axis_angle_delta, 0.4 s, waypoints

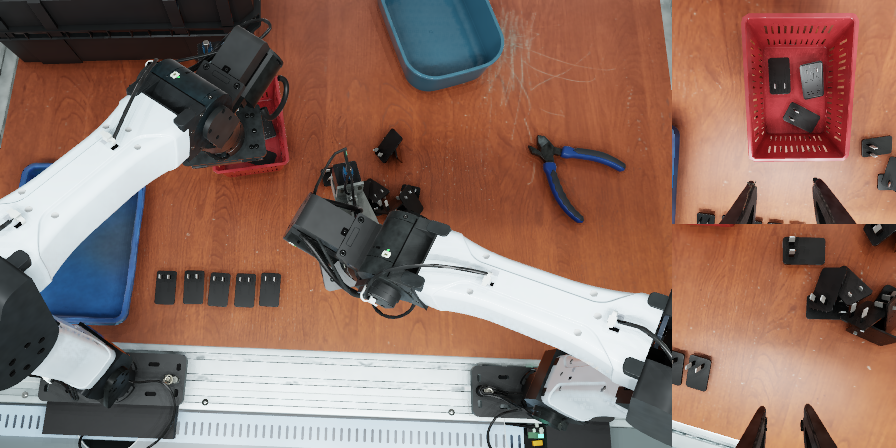R 175 -22 103, 28 13 -95, 26 -96 -6, 26. L 314 146 131, 28 6 -96, 19 -98 -1, 37. Camera 8 4 855, 26 -1 -96, 4 -100 2

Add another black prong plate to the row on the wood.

right position: 3.4 -9.0 2.2; rotation: 0.19 -0.64 0.74 20.0; gripper: 2.6
left position: 0.2 -10.3 -2.3; rotation: 0.01 0.97 0.24 12.6; gripper: 3.8
